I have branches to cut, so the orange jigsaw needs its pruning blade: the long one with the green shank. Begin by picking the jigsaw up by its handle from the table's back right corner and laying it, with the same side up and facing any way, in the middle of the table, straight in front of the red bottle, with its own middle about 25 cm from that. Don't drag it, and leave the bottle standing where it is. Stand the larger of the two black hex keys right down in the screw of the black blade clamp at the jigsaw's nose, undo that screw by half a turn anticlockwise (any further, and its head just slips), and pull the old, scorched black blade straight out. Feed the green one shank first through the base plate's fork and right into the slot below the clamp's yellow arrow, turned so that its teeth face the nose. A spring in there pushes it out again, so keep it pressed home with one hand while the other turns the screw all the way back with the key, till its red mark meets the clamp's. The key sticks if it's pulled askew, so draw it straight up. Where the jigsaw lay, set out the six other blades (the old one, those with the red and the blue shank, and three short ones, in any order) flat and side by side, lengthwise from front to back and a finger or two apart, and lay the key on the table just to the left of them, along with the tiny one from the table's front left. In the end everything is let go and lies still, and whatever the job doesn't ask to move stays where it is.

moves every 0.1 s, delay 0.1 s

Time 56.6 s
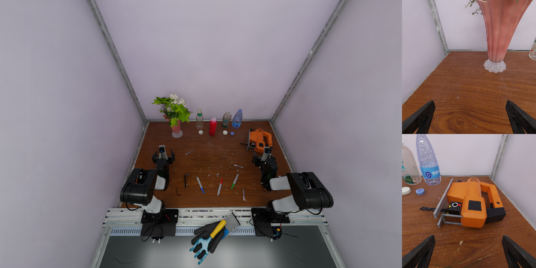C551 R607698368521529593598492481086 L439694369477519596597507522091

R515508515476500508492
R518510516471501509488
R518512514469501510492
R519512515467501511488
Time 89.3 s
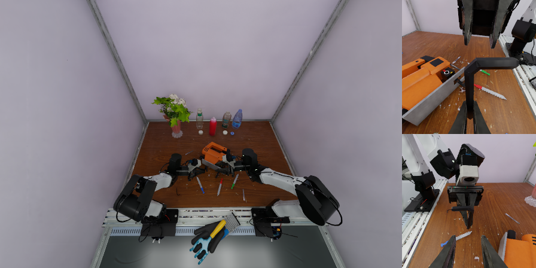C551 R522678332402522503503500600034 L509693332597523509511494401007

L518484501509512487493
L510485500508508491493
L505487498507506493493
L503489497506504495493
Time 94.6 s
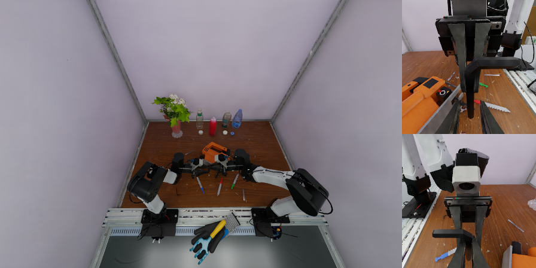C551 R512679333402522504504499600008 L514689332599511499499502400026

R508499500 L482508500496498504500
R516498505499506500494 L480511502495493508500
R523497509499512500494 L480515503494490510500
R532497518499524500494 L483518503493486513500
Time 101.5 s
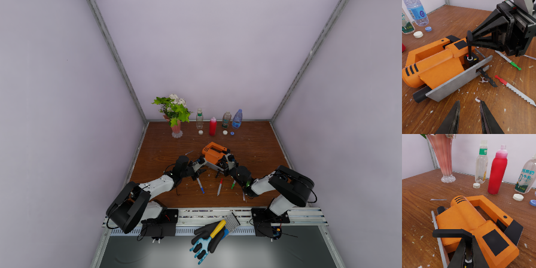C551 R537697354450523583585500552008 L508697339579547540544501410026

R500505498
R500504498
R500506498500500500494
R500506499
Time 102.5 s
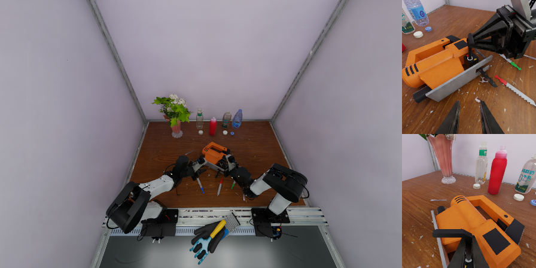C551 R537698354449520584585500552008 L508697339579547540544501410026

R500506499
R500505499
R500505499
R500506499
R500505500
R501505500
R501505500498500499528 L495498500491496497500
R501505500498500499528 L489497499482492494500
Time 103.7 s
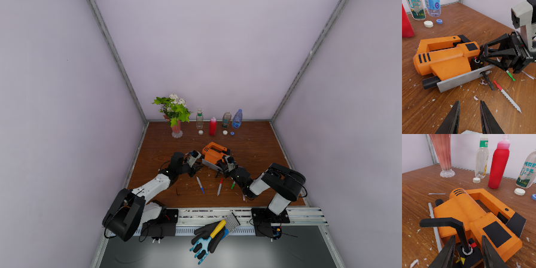C551 R538702354450525583585499552035 L501690342578546543558473423026

R502493499501501501500 L449468488433463468500
R503496495499501500500 L454476479430464467500
R508500489496503497500 L465491470426468466500
R514505484492505495500 L473501466425470466500
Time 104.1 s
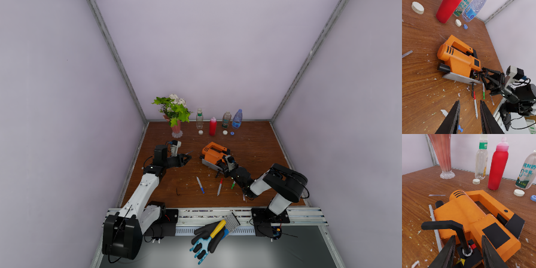C551 R538701353450524583586500551035 L484674345574545549562425476026

R517507481487508492500 L482508463423472466500
R519509481484511490500 L487511462423473466500
R518509485481515489500 L491508463423473465500
R516508490479518488500 L493503464425472465500
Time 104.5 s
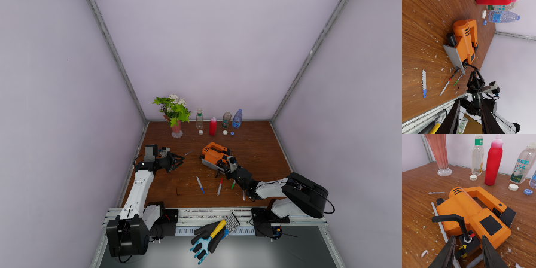C551 R541697349456532584589501546035 L477673339577551539531417547026

R516505492477520487500 L495497469433475468500
R519503491476521487500 L496493473441477471500
R520503489474524488500 L498494479456483477500
R521503487473527490500 L499495482467488483500
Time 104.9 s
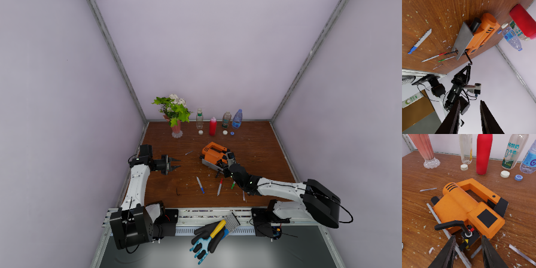C551 R540693348471550582595504531035 L473672334582548532494453588026

R518503486471531493500 L502497485478493489500
R517506485469535494500 L502498488485496492500
R515506485467539496500 L503498489489498494500
R513504484466542497500 L503499490491498495500
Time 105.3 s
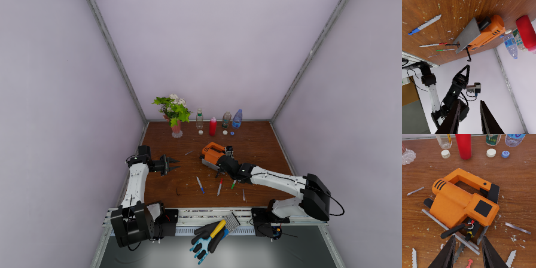C551 R538688348492570571600508502035 L473671333584546530484468594026

R511502483465544500500 L502499491491498496500
R510502481464545501500 L502499491492499496500
R511504484465547505500 L502499492493499497500
R509506486465549507500 L502499494495499497500
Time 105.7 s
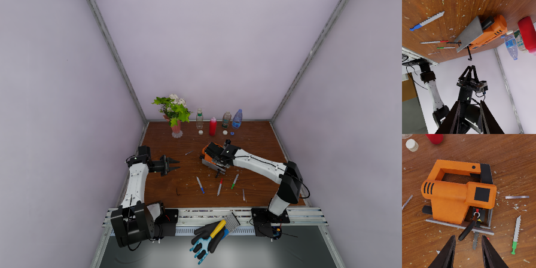C551 R533685349509588546591511461035 L473671332584545529482473595026

R509509488469546509500 L501500496497500498500
R507510490473542509500 L500500498
R509510489479531506500
R508507491485522503500
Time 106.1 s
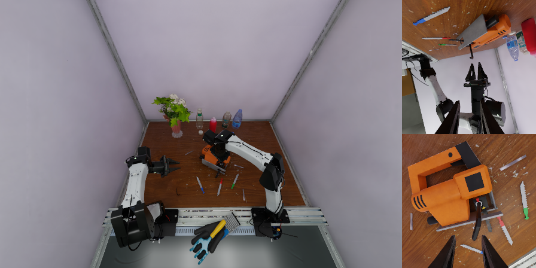C551 R531686352509598519564508424035 L473671330585545527481478596026

R508506489489513500500
R508504490492507498500
R508504490493504497500
R509504492494502496500
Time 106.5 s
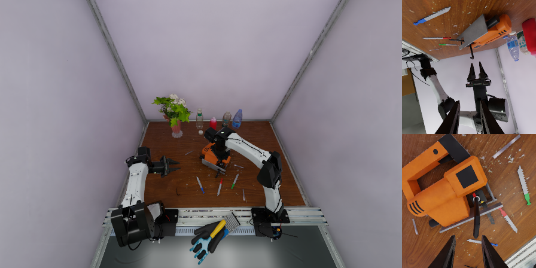C551 R530687351506599511553506416035 L473671330585544527481477596026

R509504493495501496500
R509504493495501496500
R508503494496501496500
R506503496497501497500
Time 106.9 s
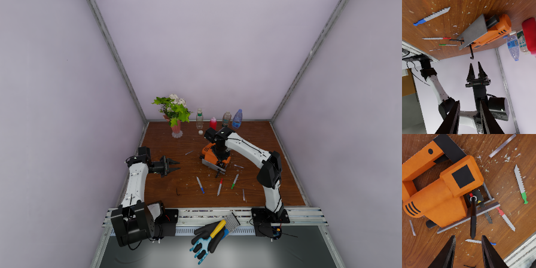C551 R531687350508599508552503415035 L473671330585544527482477596026

R504501498
hold
hold
hold
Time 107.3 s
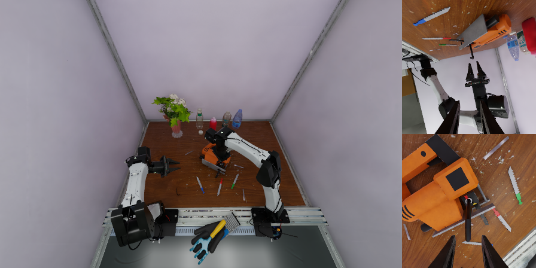C551 R533688349510599506552500414035 L473671331585544527482477596026

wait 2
R498506503
R497512505502500502500
R498520505
R500527504
R501522503501500501500
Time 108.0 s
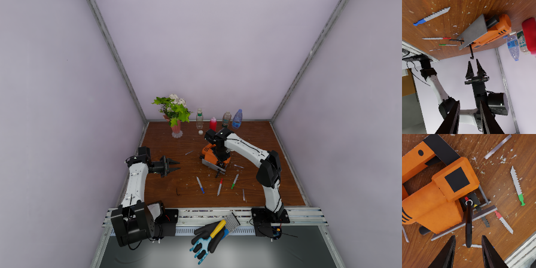C551 R533692350511599505551499414035 L473671331585544527482477596026

R501514503501499501500
R499507503
R500504501
R500503500
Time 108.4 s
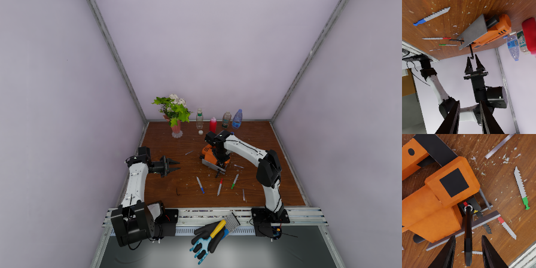C551 R534696350511599505551499414035 L473671331585544527482477596026

R500503500
R500503500501499501490
R500502500501499501490
R500501500501499501481
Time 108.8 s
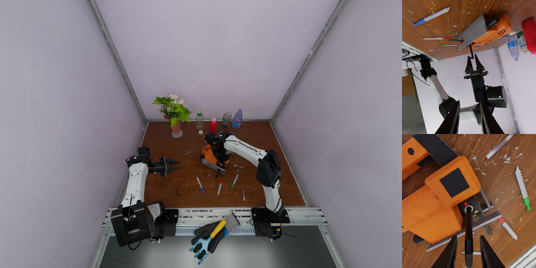C551 R534697350511599505551499414028 L473671331585544527482477596026

R499498500501499501483
R499497500501499501487
R500496500501499501492
R500496500501500501495
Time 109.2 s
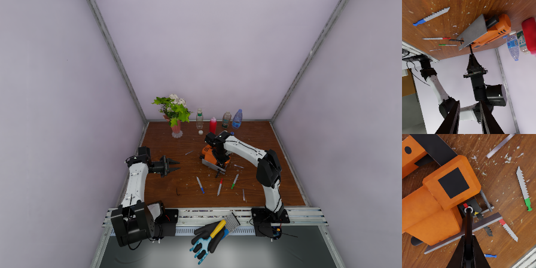C551 R534698350511599505551499414009 L473671331585544527482477596026

R500496500501500501495
R499497500500500502492
R499498500499499503492
R500499501497498505492
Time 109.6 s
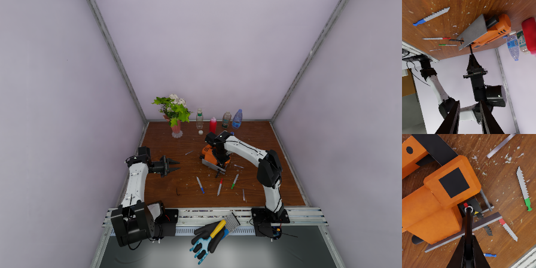C551 R534697350510599506552500414009 L473671331585544527482477596026

R501501502496496507492
R502502502495491507492
R502502502496486507492
R502501501497476504492
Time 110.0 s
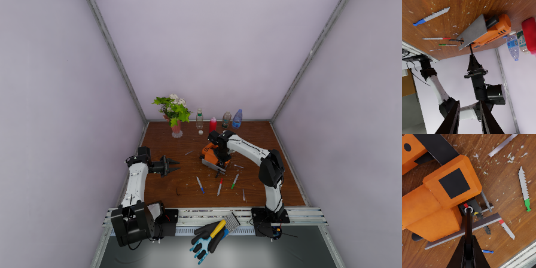C551 R535697351504600502555499417009 L473671331585544527482477596026

R502501501498468503492
R501501500500458501492
R501501500500450500492
R501501501501444500492
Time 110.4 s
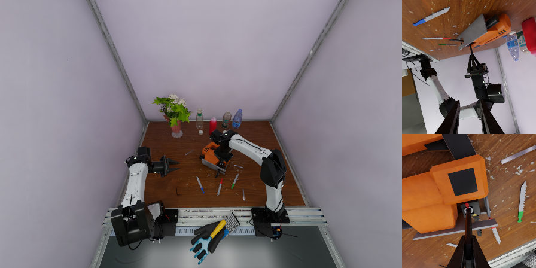C551 R536697350500600500578500437009 L473671331585544527482477596026

R501501501501440500492
R501501501501437500492
R501501502501436500492
R500501502501436500492
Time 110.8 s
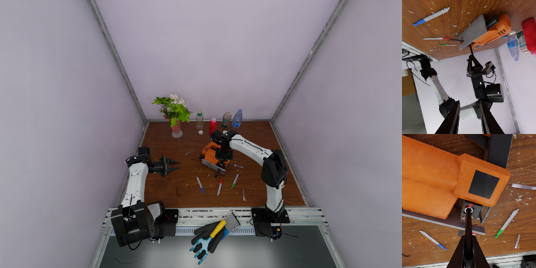C551 R537697351500600500599500488009 L473671331585544527482477596026

R500501503501436500492
R500501503501436501492
R499501503500435501492
R499501503500435501492
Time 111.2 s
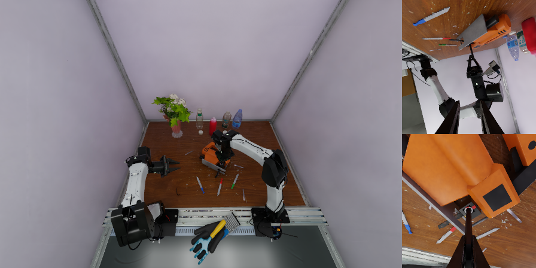C551 R539697351501600500588499547009 L473671331585544527482477596026

R498501503500435501492
R498501504501436501492
R497501504501436501492
R496501504500437501492
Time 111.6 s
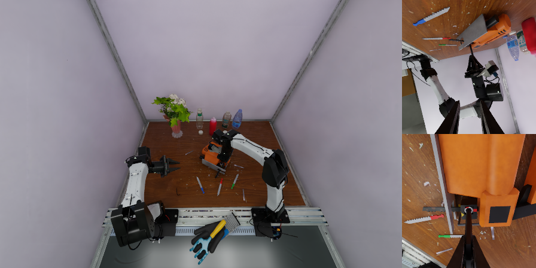C551 R539697353501600500545499589009 L473671331585544527482477596026

R496501504500438501492
R495501503500442501492
R495501503499445501492
R495501502499451501492
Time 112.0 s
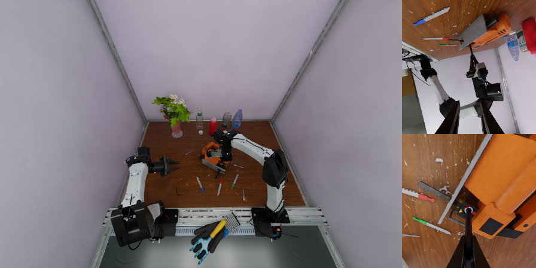C551 R539697354500600501490499599009 L473671331585544527482477596026

R495501502499455501492
R494501501498463501492
R494501501498468500492
R495501501498477500492
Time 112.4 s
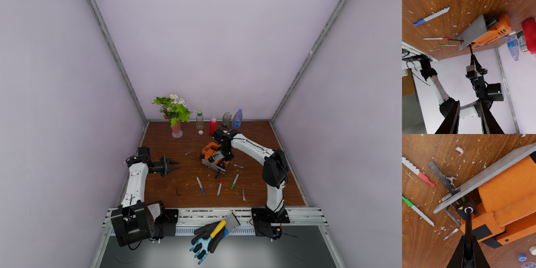C551 R538697355500600502451498587009 L473671331585544527482477596026

R495501500498484500492
R495502499497491501492
R495502499497495501492
R495502499497497501492
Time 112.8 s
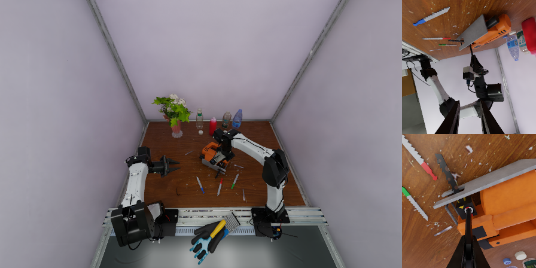C551 R538697355500600502438498579009 L473671331585544527482477596026

R495502499497498501492
R495502499497499501492
R495503498
R496503498498505501492
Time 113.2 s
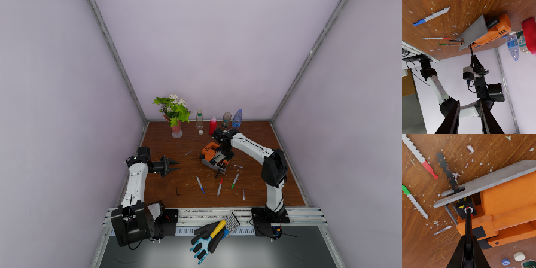C551 R538697355500600501437499578009 L473671331585544527482477596026

R496502498498510502492
R496501498499510502492
R497501498499508501492
R496501499499506501492
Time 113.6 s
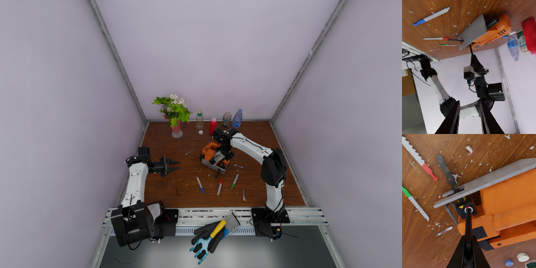C551 R538697355500600501440500580009 L473671331585544527482477596026

R497501499499505501492
R497501499499504502492
R497502499499504501492
R497502499499503501492
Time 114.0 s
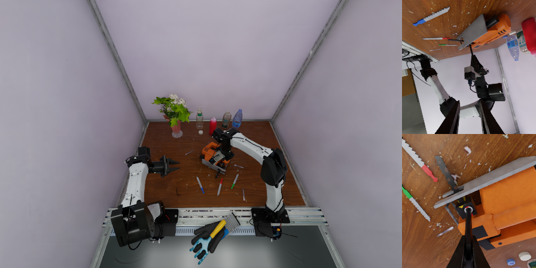C551 R538697355501600500442500581009 L473671331585544527482477596026

R497502499
R497502499
R497502499
R498502500
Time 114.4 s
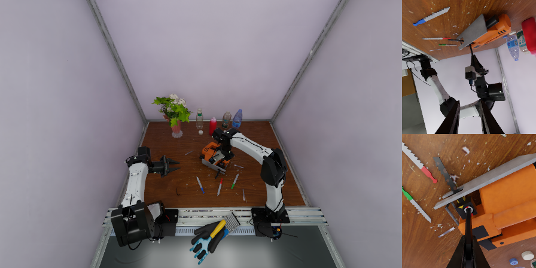C551 R538697355500600500444500583009 L473671331585544527482477596026

R498501500
R498501500
R498500500
R498500500
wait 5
R498500500501500501524
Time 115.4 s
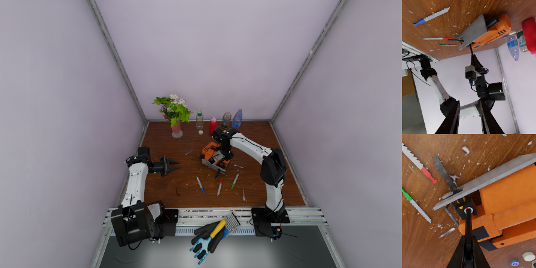C551 R538697355500600500445501583009 L473671331585544527482477596026

R498500500501500501524
R501500500501500499518
R508500500502500496500
R510500501502500495500
